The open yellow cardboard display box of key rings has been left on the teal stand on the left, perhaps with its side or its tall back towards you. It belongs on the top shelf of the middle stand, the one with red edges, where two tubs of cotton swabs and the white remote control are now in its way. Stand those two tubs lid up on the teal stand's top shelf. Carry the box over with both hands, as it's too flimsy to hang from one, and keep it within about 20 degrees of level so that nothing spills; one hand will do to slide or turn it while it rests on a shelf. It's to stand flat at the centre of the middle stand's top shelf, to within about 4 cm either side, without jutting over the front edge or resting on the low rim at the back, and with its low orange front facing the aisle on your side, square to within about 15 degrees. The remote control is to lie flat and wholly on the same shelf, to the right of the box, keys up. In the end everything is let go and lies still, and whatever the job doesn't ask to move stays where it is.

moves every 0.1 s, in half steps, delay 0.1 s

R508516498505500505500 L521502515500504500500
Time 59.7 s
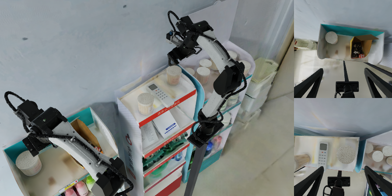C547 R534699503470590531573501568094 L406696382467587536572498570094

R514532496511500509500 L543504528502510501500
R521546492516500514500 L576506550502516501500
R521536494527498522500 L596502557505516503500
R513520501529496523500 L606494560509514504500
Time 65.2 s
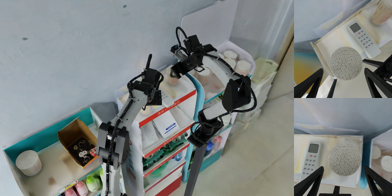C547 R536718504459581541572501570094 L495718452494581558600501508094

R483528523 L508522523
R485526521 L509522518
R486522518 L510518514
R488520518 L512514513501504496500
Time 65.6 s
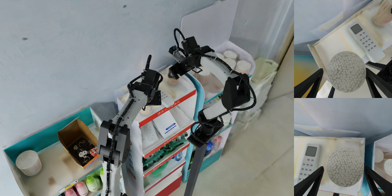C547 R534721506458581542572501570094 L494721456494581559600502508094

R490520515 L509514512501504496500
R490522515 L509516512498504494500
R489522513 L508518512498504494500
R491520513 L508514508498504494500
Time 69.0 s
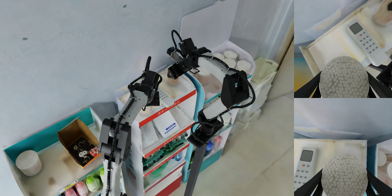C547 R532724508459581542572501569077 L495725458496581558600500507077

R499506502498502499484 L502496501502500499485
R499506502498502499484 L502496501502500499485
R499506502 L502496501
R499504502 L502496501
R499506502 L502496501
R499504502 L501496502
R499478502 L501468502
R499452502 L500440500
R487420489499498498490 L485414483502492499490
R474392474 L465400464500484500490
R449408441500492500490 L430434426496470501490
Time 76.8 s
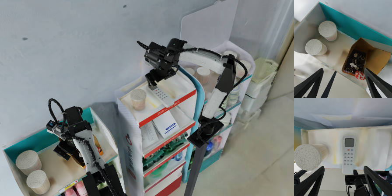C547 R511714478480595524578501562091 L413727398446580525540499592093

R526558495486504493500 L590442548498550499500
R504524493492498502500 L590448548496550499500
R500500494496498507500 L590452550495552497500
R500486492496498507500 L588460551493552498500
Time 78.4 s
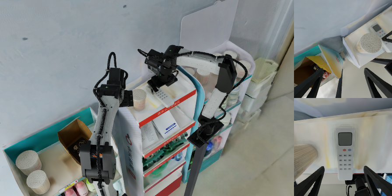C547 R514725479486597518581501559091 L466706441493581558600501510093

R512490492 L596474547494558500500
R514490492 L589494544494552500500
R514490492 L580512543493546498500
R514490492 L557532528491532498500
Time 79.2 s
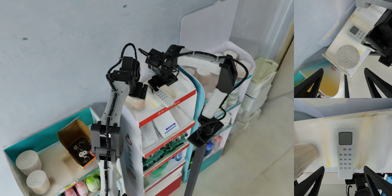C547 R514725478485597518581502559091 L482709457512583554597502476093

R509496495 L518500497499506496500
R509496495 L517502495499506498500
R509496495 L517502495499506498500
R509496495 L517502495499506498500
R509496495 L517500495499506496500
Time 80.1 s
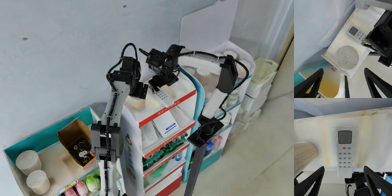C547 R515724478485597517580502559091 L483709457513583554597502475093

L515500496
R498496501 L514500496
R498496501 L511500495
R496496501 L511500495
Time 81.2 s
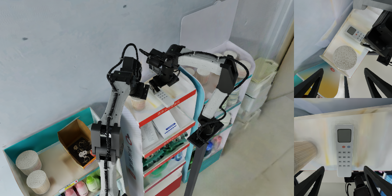C547 R516724477486598517580501559091 L484709457515583554596500473093

L503498497
L504498499
L504498499
L504498499
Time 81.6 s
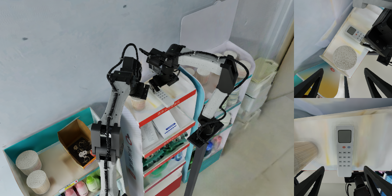C547 R515724478486597517580502559091 L484709457515583554596500473093

R499520504500500500484 L503498497
R496536507500498500485 L503498497
R496536507499498498492 L503498497
R494544510
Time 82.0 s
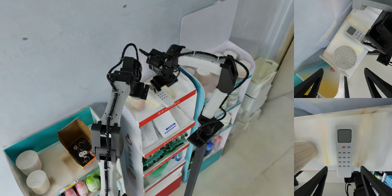C547 R516725477487598516580501560076 L484709457515583554596500473093

R489542513
R489548513
R489542513
R487536512
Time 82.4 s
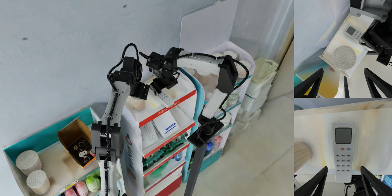C547 R516729478488598516580500560076 L485710457515583554596500473093

R489534511
R489536511
R491538511
R491540511
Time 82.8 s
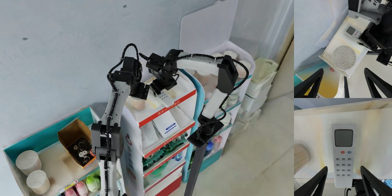C547 R515732479487598516580501560076 L485710457515583554596500473093

R492536508
R492530508
R494526508
R493524506
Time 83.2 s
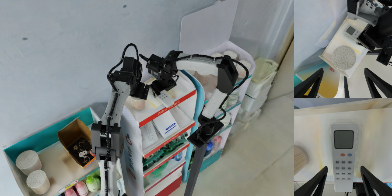C547 R515734479486598517580501560076 L485710457515583554596500473093

R495524505
R495524505
R495524505
R495524505
R495524505
R495524505
R497522503
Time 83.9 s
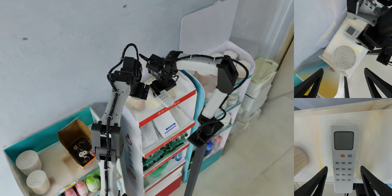C547 R515734480485597517580501560076 L485710457515583554596500473093

R497516503
R498508501
R498504501
R500504500
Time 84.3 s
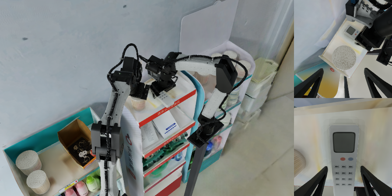C547 R514736480486598517580501560076 L485710457515583554596500473093

R500504500
R502504499
R502504499
R502504499
R502506499
R502506499
R500504500
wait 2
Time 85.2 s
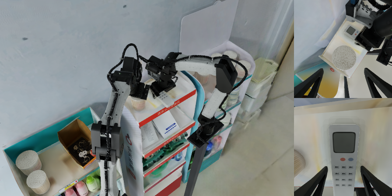C547 R514736480486598517580501560076 L485710457515583554596500473093

R500502500500500500460
R500502500500500500460
R500502500500500500479
R500502500500500500485
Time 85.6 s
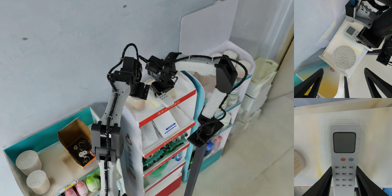C547 R514737480486598517580501560052 L485709457515583554596500473093

R500502500500500500485
R500502500500500500485
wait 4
R502478499
R500454500
R517436516 L502514508
R534420532 L504530515
R539436531501498498490 L505530517
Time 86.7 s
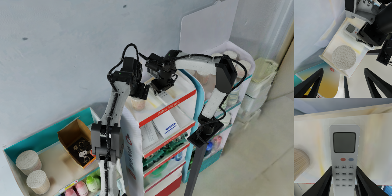C547 R514732482485597517580502560052 L485710456515583553596500473093

R554456531501494496490 L507530525
R561470533499490496490 L509528533504500501500
R565474540499492498490 L509534535
R568472546502492499490 L510544537
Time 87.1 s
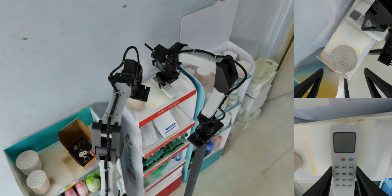C547 R521729491487598517581501558052 L486713457515583553596500472093

R565472542502488501490 L509556539498498501500
R560472540502486501490 L507562540
R556482537503486503490 L507566542
R544490532503486503490 L506566538494498502500
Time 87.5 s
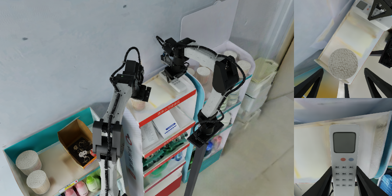C547 R532729501488598517582500557052 L487716460516583554596500472093

R535498528503486503490 L506560536
R518498514502488501490 L504552530
R502508508503490503490 L502542524
R489514505503492503490 L504536522
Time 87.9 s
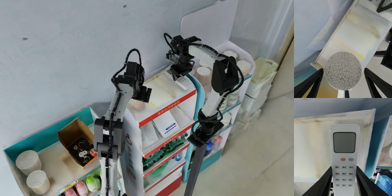C547 R539731505489598516580499560052 L487720462516583553596500472093

R489518505504494505490 L503536520
R488514508504496505490 L503536518
R486508510504498505490 L501536518
R486506510505498505490 L501536518
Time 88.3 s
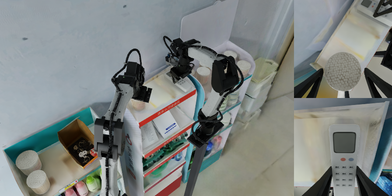C547 R539735505488598515578500562052 L488720462516583554596500472093

R486508510 L501536518
R488510508 L501538518
R488506508 L501536518
R491504505 L500534516
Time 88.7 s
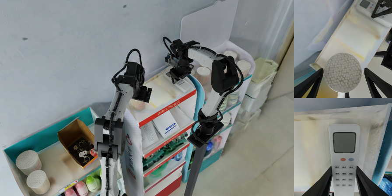C547 R538736506487598517578499562052 L488721463516583553596500472093

R491504505 L499526513
R491504505 L499522513
R491504505 L499524511
R490504503 L499524511
R490504503 L499524511
R490504503 L499524511
R491504505 L499524511
R491504505 L499524511
R491504505 L499524511
R491504505 L499524511
R491504505 L499524511
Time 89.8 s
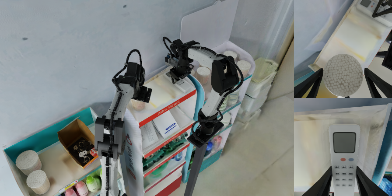C547 R538736506487598517578499562052 L488722463516583553596500472093

R491504505 L498522509
R491504505 L498512507
R490504503 L497504503
R490504503 L497500503
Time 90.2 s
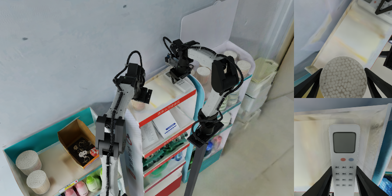C547 R538736506487598517578499562052 L488725464516584552596500472093

R490504503
R491504505
R491504505
R494502502501500502519 L496500501501498502467
R500500500500500500519 L498500501501498502467
R500472500500500500514 L498500501500498500482
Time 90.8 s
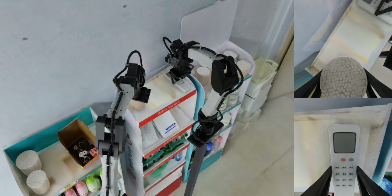C547 R538737506487598517578499562062 L488725464515584552596500472078

R498442499 L500500500500498500485
R484418488502492501500 L500500500500498500485
R474406474505486503500 L500500500500498500485
R475424461502484501500
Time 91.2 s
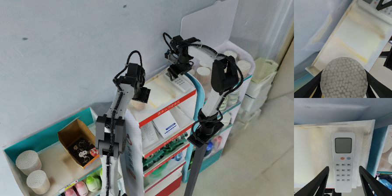C547 R537730508485597520578499563069 L488725465515584552596500472076

R464438443505476503500 L500478500
R455444435507470504500 L500454500
R458446439510472506500 L500446500
R455442442515472508500 L488422487
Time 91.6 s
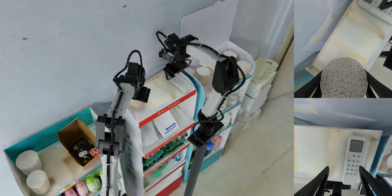C547 R529724501481596520569499573069 L488724465515584551596500472076

R456440446518472512500 L476412471502496499490
R458442451518474512500 L470414465
R458442453518474512500 L457428449500492500490
R458442460520476511500 L437440436502490499490
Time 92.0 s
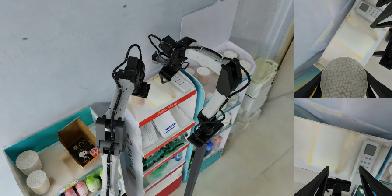C547 R521720493475595520556498583069 L487716463515585551596500472076

R454438461520474513500 L421440422504486501490
R467442476520482513500 L437436434508490500490
R465440478521482515500 L442428439512492499490
R460438476523480517500 L444436439510492499490
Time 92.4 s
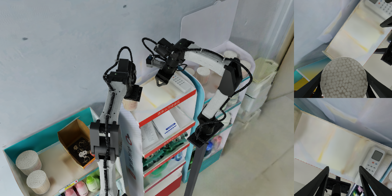C547 R515718486470594519544496589069 L478714455511586549598500479076

R448432469524476518500 L433448427508492500490
R459438480522482519500 L447450442508496500490
R458438482522482519500 L450448439510498499490
R453440480522480519500 L452448436510500499490
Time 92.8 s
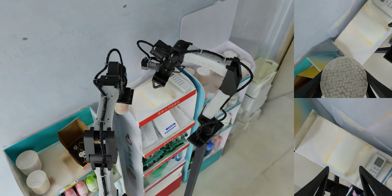C547 R509715481465592520534492594069 L468711448507586550599500485076

R442436470524474520500 L440452425508498500490
R453442480520482519500 L455452440510500499490
R452446482520482519500 L457454439510500499490
R447450481520480519500 L457460433508502498490
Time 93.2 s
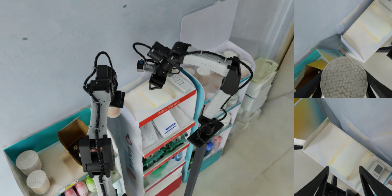C547 R503712475459589521522488597069 L459708440504586552600501490076

R436448472522474521500 L444462424506502498490
R445450482519480518500 L458462437506502500490
R441454483519482518500 L464462437508504500490
R437454482520480519500 L463468433508506498490
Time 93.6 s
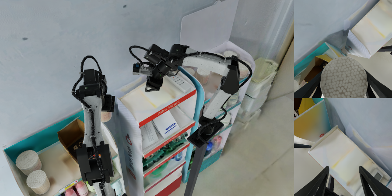C547 R497710470453586520511483598069 L449707433502585552600501494076

R430454471520474521500 L450470422506504498490
R443454480518480520500 L462468436506504500490
R439454481518480520500 L471468438506508500490
R434454479518480520500 L470472436506508498490
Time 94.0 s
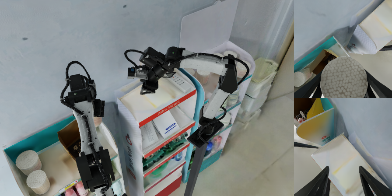C547 R490710466448583519500478598069 L440706425500585552600501498076

R425456469518474522500 L455476425506506498490
R438456477516480521500 L468476436506506500490
R438456477516480522500 L477474438506510500490
R434456477516478522500 L477474438508512498490
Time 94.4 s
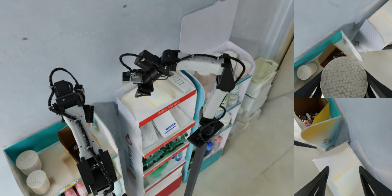C547 R483710462444581516489473596069 L430706418498586552600501501076

R423458467519474524500 L462476429508508498490
R435460474514480521500 L475474440506508500490
R433458475515478523500 L483478446506512500490
R431456473515476525500 L480482448508516500490
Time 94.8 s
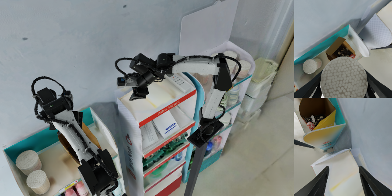C547 R476711458440578514478467592069 L420706409497586551600501503076

R420458464515472525500 L463486442508514500490
R433458468513478524500 L475486453508512500490
R431458467513476524500 L478500466508518498490
R428458466513474525500 L474512474507522496490
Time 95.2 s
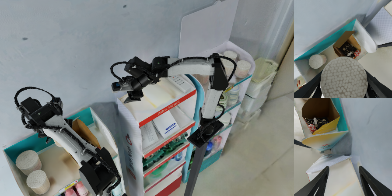C547 R468712454436576512470461587069 L411707401496586552600503503076

R418462458513468525500 L459522470507522494490
R432462463508474523500 L473514478505518496490
R431460461508474523500 L480520489508522498490
R426456458509470526500 L482524495510526499490
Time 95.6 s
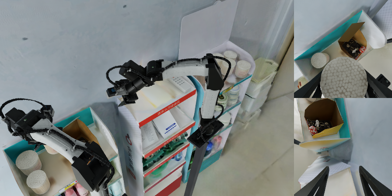C547 R461714451433573508461455580069 L402713397499586550600502499076

R416458450512466528500 L470540496510526497490
R433460458508474523500 L476532496510520497490
R427462453509472525500 L480538501510520499490
R420460449511468526500 L485540504513520501490
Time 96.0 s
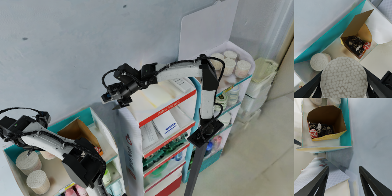C547 R454716447429571503453450573069 L396721395504587549600500491076

R416460450511466526500 L483542505512518499490
R411466446511464526500 L486550504510516497490
R408468442511462526500 L493550506512514499490
R412466443511464526500 L502540506513510501490
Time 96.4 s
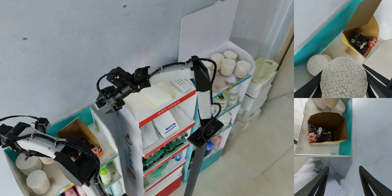C547 R444718443427568497446444562069 L392731395507587549599500485076

R410472444509468525500 L504544505513508501490
R409480446508470523500 L504548507513506501490
R426474456504478522500 L504532507512504499490
R436480462501484518500 L504538507512504499490
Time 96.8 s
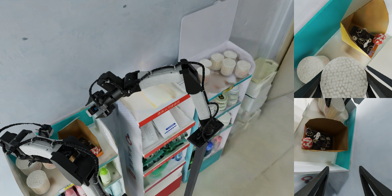C547 R432722438425565490440438551069 L393741395508587549598500482076

R445480467498490517500 L502538508512504499490
R448470469498492517500 L506532507512504499490
R461466471498494515500 L506530507512504497490
R472462474498494515500 L506524507512504499490
